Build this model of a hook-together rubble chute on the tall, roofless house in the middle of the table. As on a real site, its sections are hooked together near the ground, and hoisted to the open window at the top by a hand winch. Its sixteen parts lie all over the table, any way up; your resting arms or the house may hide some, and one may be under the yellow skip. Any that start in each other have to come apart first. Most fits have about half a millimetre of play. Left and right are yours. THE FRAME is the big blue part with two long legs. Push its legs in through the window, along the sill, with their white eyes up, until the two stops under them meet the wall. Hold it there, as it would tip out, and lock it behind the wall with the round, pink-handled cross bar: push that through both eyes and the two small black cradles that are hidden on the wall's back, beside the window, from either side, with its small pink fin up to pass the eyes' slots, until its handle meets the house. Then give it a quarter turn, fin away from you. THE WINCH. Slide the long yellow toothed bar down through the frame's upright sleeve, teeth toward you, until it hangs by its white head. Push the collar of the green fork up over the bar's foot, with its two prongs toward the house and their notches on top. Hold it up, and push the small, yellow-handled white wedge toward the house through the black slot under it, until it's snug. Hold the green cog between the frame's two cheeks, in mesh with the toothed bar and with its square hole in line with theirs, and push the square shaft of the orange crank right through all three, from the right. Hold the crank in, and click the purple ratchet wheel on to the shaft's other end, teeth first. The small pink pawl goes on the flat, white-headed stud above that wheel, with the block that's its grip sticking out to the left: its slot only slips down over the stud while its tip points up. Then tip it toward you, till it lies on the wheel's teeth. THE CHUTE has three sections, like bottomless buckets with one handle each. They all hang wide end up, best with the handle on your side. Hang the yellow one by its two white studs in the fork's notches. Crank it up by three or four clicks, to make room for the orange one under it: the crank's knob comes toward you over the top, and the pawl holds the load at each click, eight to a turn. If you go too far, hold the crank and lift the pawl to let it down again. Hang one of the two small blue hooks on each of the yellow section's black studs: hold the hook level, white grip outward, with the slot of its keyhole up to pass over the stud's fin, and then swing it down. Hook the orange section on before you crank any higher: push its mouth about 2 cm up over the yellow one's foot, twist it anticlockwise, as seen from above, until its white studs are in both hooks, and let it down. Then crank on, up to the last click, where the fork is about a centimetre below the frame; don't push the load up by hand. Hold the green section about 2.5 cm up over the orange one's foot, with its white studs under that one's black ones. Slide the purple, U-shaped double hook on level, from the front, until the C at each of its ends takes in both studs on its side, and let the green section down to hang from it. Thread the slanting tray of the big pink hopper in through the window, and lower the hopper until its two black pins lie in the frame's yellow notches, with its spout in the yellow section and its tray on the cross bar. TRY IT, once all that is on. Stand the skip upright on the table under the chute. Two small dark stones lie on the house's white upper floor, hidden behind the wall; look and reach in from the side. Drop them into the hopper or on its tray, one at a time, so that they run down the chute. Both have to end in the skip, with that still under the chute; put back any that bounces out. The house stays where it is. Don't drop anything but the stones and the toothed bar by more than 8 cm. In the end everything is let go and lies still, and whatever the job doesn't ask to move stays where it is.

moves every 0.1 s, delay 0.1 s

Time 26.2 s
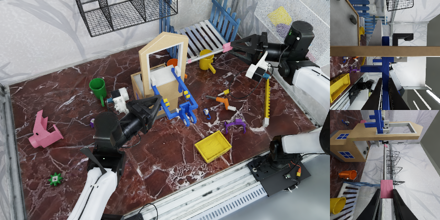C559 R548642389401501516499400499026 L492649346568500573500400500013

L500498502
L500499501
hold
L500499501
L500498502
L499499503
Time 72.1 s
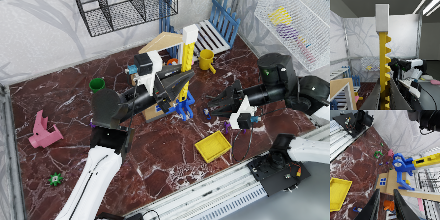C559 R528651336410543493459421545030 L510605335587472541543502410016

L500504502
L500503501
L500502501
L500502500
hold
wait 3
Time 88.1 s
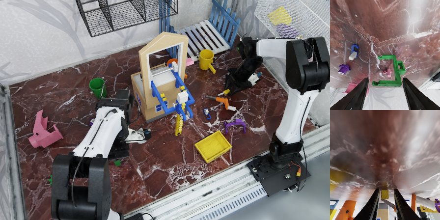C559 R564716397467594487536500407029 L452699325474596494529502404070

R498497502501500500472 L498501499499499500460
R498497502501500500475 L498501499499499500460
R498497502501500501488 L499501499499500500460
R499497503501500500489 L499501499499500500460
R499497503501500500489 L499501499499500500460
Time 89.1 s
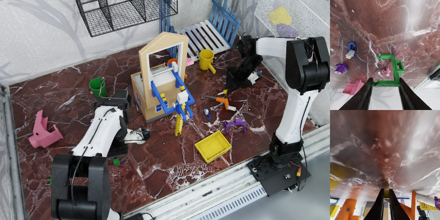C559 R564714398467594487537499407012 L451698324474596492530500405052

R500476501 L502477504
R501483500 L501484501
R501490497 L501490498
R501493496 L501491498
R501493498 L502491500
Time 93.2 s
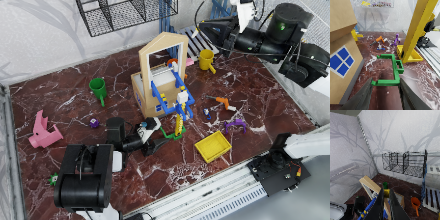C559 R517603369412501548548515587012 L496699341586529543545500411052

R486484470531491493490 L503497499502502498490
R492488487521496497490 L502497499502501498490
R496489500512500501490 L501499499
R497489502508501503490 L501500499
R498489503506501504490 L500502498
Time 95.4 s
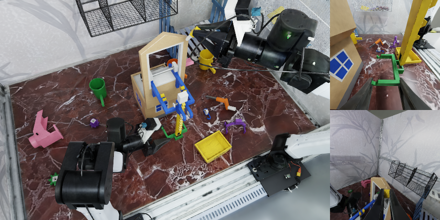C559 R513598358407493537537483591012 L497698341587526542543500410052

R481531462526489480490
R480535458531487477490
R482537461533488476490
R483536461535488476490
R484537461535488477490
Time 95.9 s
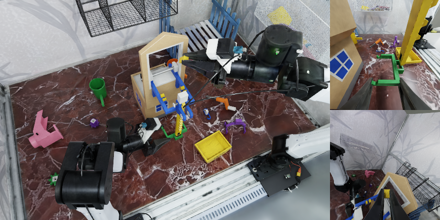C559 R505608342402505519514451586012 L497698341587526542544501410052

R486537462536487477490
R489537465536487478490
R492536466536487478490
R495538471535487478490
R498539475534487478490
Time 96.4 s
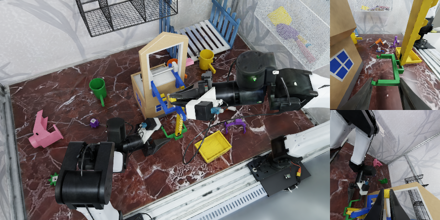C559 R499624325404528505480422560012 L497698341587526542544501410052

R501543480534487477490
R502546481533486476490
R505548484532486475490
R508549488532486474490
R512549493531486473490
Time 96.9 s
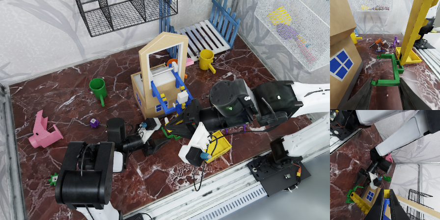C559 R498644316416555504447418522012 L497698341587526542544500410052

R515549497531486472490
R519549502529487471490
R522550505529487470490
R525549509528488470490
R527549511528488469490
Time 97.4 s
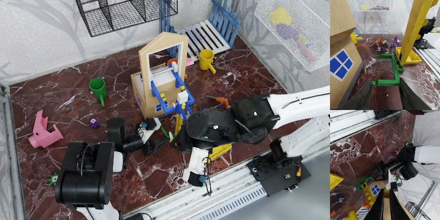C559 R503666314439578514421440487012 L497698341587526542544500410052

R529549512528487468490
R531551513528487467490
R533550514527487466490
R534548515525487466490
R525533520518490474490
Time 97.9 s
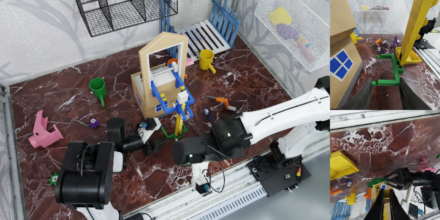C559 R510685317465588532410478464012 L497698341587526542544500410052

R516521524512494481490
R510508519508496489490
R509503514506497492490
R509502506505496493490
R509502504504497493490
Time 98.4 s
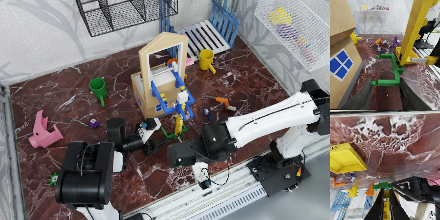C559 R512692322476589540409494459012 L497698341587526542544500410052

R509502503504497493490
R509502504504497494490
R508501503503498494490
R507501502502498496490
R505501501501499497490
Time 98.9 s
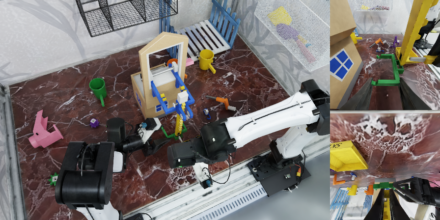C559 R513692323478588541410498457012 L497698341587526542544500410052

R502500500
hold
hold
hold
hold
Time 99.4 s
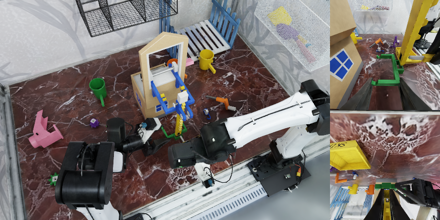C559 R514692323480589542410500456012 L497698341587526542544500410052

L498497499
L497493499
L497493499
L498492500
L498493501
L498494501
L498494501
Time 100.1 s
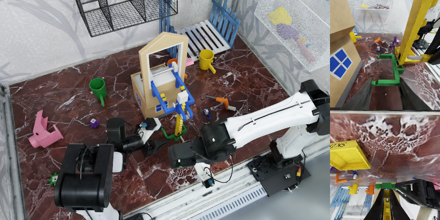C559 R514692323480589542410500456012 L497698340587527541544498410052

L499493501503500501490
L499493502503500501490
L498495502503500500490
L499498502
L499500502
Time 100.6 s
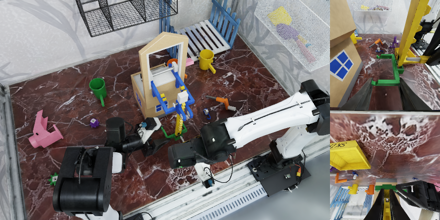C559 R514692323480589542410500456012 L497696340587527542544500410052

hold
hold
L500499501
hold
L500499500
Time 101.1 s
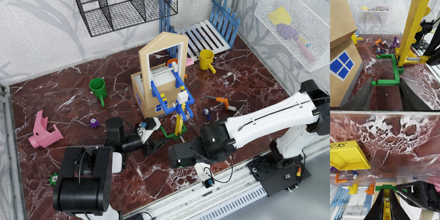C559 R514692323480589542410500456012 L497696340587526542544500410052

L500498500
L500498500
L500497500
L500496500
L500496500499500501490
L500494500
L500492500
L500490500
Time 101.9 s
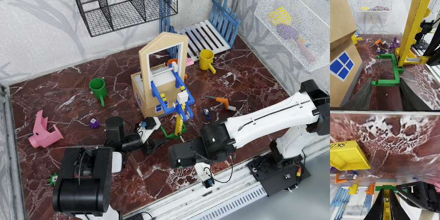C559 R514692323480589542410500456012 L497696340587527542543500410052

L500490500501500500490
L500493500
L500495500
L500495500
L500496500
L500495500
L500496500
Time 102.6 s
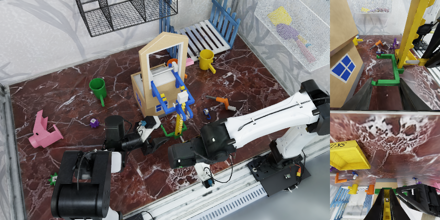C559 R514692323480589542410500456012 L497694340587526542543501410052

L500497500
hold
hold
hold
hold
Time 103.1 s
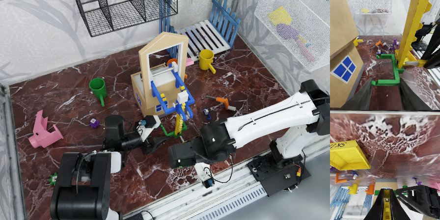C559 R514692323480589542410500456012 L497693340587526542543501410052

hold
L500498499499500500490
L500495498497500500490
L500492498
L500491499
L500492499
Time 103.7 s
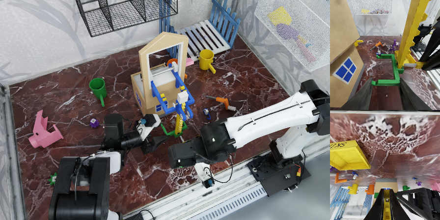C559 R514692323480589542410500456012 L497690340587527542543501410052

L500493498
L500491499500500500490
L500489500
L500493501
L500497501
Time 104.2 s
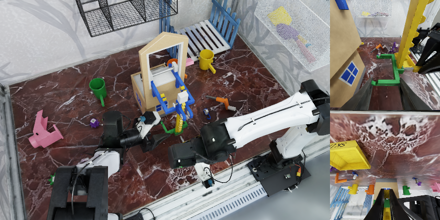C559 R514692323480589542410500456012 L497686340587526542543501410052

hold
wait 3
R498499502501500501490
R496497503
R496497504
R496497504501500502490
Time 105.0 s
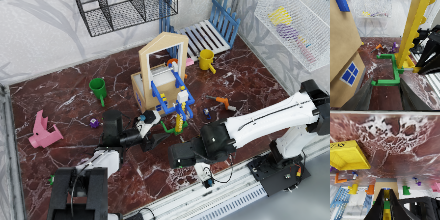C559 R514692323479589542410500456012 L497686340587527542543500410052

R498498504
R499499504
R500499504
R500499504
R500499504
R501499504
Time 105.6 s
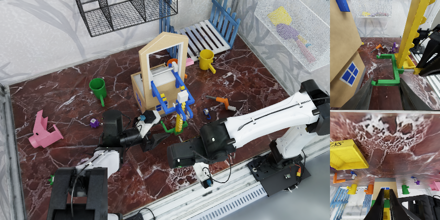C559 R513691323478588541410499455012 L497686340587527542543500410052

R501499503
R501499503
R502499503
R502500503
R502500502
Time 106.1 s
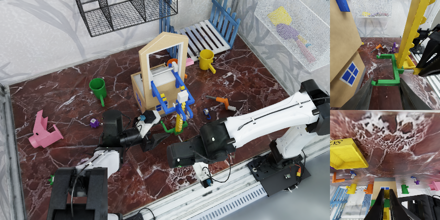C559 R513691323478588542411499455012 L497686340587527542543500410052

hold
hold
hold
hold
hold
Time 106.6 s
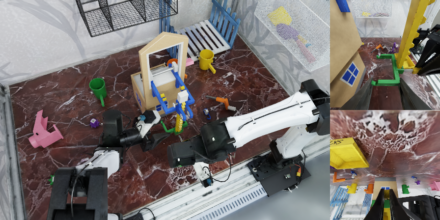C559 R513691324478588542411499455012 L497686340587527542543501410052

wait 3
R500499502
R500499503500501499490
R500499503
R499499502
hold
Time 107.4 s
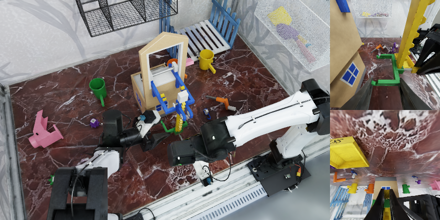C559 R513691324478588543410499456012 L497686340587527542543501410052

R498499500
R498498500
R498498500
R498498500
hold
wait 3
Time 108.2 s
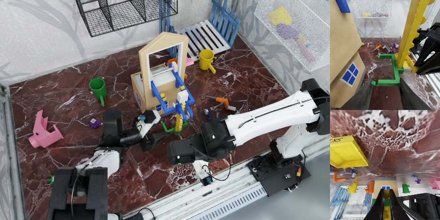C559 R513690325478588542410499456012 L497686340587526542543501410052

hold
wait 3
R499501501501500500490
R500501502502499499490
R499501503
R498500503501499500490
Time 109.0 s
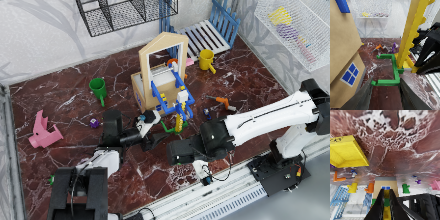C559 R513691325479588543410500456012 L497686340587526542543501410052

R498500503
R498500503
R498500503
R498500503
R498500503
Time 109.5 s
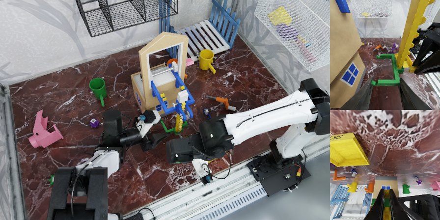C559 R513691326479588543411501455012 L497686340587526542543501410052

R498500503500501500490
R498500502
R499500502
hold
hold
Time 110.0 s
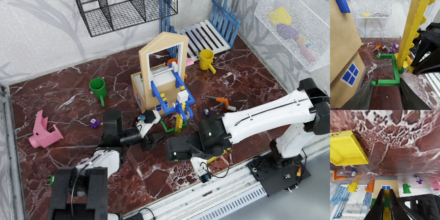C559 R512691327480588543410501456012 L497686340587526542543501410052

hold
R499500500498500500490
R498501501497500499490
R496500504498500500490
R495499505
R496499503
R496499503501499501490
R496499504
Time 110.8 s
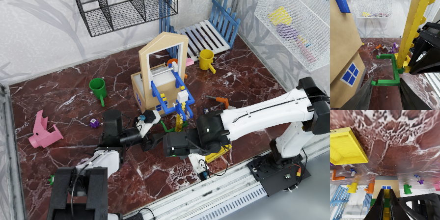C559 R511691329481589542410501457012 L497686340587526542543501410052

R495499505
R494499507502499502490
R495500507
R495500508502500501490
R495500508
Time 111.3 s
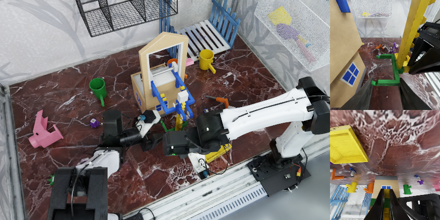C559 R511691329481589542410501456012 L496686341587527542543501410052

R495500508
R495500508
R495500508
R495500507502501502490
R495500507502501502490
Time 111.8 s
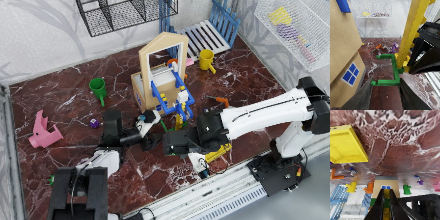C559 R511691329481589542411502455012 L496686341587527542543501410052

R495500508502502502490
R495500507502502502490
R495500507502501502490
R495500507502501502490
R495500507502501502490
R495500507502502502490
R495500507502502503490
R495500507502502503490
R495500507502502502490 L500500501
R495500507502502502490 L500500501500500500514
R495500507502502502490 L500500501500500500513
R495500507502502503490 L500500501500500500512
R495500507502502502490
R495500507502502502490
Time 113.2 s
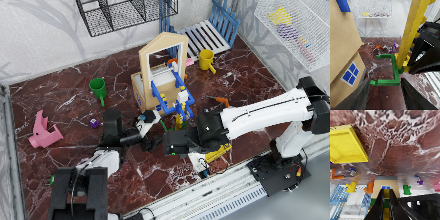C559 R511691329481589542411502455012 L496686341587527542543501410064

R495500507502502502490
R495500507502502502490
R495500507502502502490
R495500507502502502490
R495500507502502502490
R495500507502502502490
R495500507502502502490
R495500507502502502490
R495500507502502502490
R495500507502502502490
R495500507502502502490
R495500507502502502490
R495500507502502502490
R495500507502502502490
R496500504501501502490
R498500502501500501490
R499500499500500500490
hold
R499500499500500500514
R499500499500500500511
R499500499500500500509
R501501496
R502501495
R503502496
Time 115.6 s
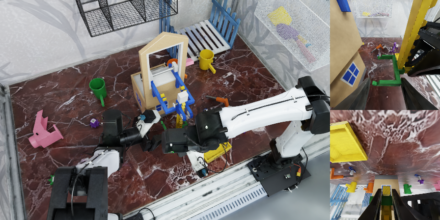C559 R510690330480588542410501456023 L496686341587527542543501410064

R503501497
R503502497
R502501497
R502501498
R502501498
R501501499
R501501499
R501501499
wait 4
R512489493500502497500 L487499490498501500500
R522477485499503495500 L475498481495501499500
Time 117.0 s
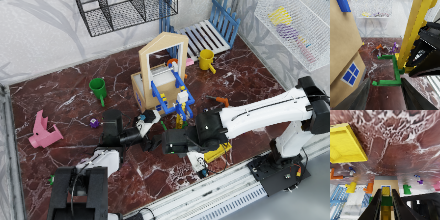C559 R511690330481589542410502456023 L496686341587527542543501410064

R538465485495512498500 L464503490486491500500
R551457491491521502500 L463508500478482500500
R559466504487530506500 L466516507472477499500
R558476511485534508500 L464522511469472499500
R548496515483536510518 L462523509468470499507
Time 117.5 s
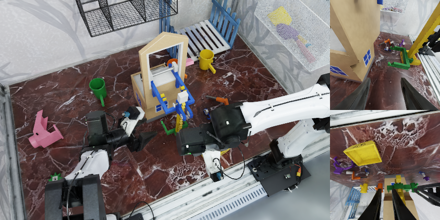C559 R524679325486592537404497471023 L482687342578535552559487420064

R540511517482537510518 L461522508468469499507
R532517516482536512510 L458522505469467498500
R525516515483536515500 L457522503470467498500
R513512516484535519500 L456522498471466497500
R503509518485535521500 L456521496472465497500
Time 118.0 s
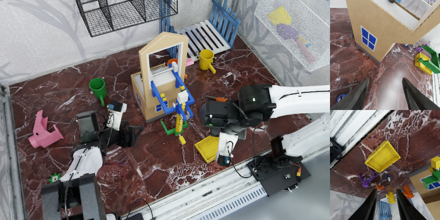C559 R542683334491597524403486519040 L467694347557554562582463456070

R496508520486535522500 L456521492473465497500
R494507522487534523500 L455520489473464498500
R495507522488534524500 L454519486475463498500
R494505523488534525500 L454518483475463498500
R494503524489534525500 L455517478476462498500
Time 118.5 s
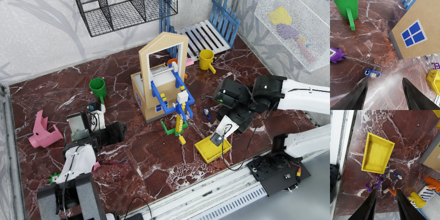C559 R546687343482597516424476560040 L453700346534569564589455500070

R493502526489534525500 L455516475477462498500
R493502527490533526500 L456515471478461499500
R494501528491533526500 L456514468478461500500
R495500529492533527500 L457511465479460500500
R495498531493533527500 L457509462480460501500
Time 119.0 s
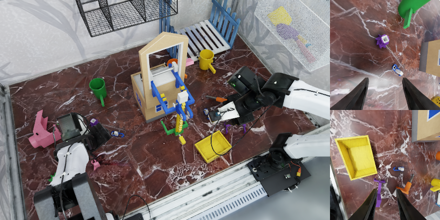C559 R550692354466593516471474592040 L434705339506584553575461554070

R496498534494533528500 L459509458480459502500
R497497535494533528500 L461508455480459503500
R499497537495533528500 L462506452481459504500
R500495539496533528500 L463504449481459505500
R502495540498532527500 L465503445482459506500
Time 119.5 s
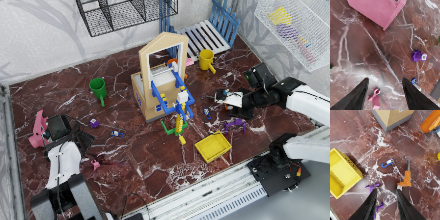C559 R554697365454585524521484596040 L419706328484592535541474588070

R504495541499530527500 L467501443482459507500
R507502536499524521500 L470499443482461508500
R510509532499519515500 L472496443483462509500
R504505523501510510500 L478496452486470508500
R498497516504505508500 L484496460488476507500
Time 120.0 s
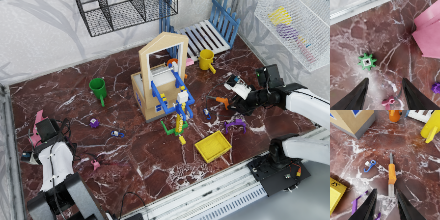C559 R561703375449579534556500583040 L407706313466594510498489599070

R494490513507501507500 L492498471490485504500
R494489511507501506500 L496498479492491502500
R495491509506500505500 L499499482493494501500
R495491508505500504500 L500500484493496501500
R496492507505500504500 L501501485493497501500
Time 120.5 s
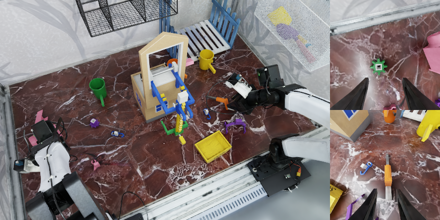C559 R560703377447577537558501581040 L403705309462592502484492598070

R497494505504500503500 L500500485494497501500
R499496503 L501501487495498500500
L501501491496499500500
L501500494
L501500497
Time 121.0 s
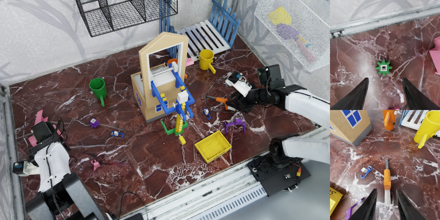C559 R559701379445573539558500581040 L403705306461592496482496598070

hold
hold
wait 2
R499501503500500499500 L499503503501498501500
R496502508502500499500 L497505505501497503500
R493506511 L494512505501498502500
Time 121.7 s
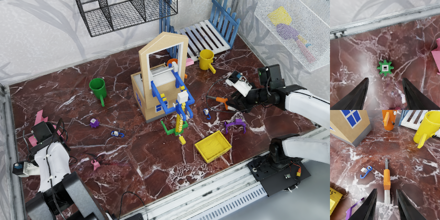C559 R559701379445573540558500581040 L403705305461592495481497598070

R491509514502502499500 L492518504501500501500
R489512513 L492522502
R489514513 L491523501
R491515511501502499500 L491521501500502500500
R493514510 L492520502
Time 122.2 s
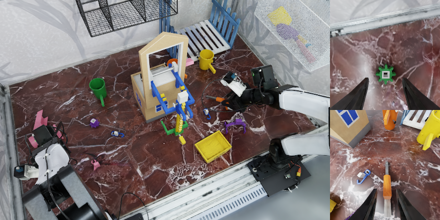C559 R555705382444573539558501582040 L401711304460592493478498598070

R496509506501501498500 L496514501500502499500
R498506503500500498500 L500509499499501499500
R499503502 L501505500
R500503502 L502505501
R501503502500500498495 L502505500499501499494
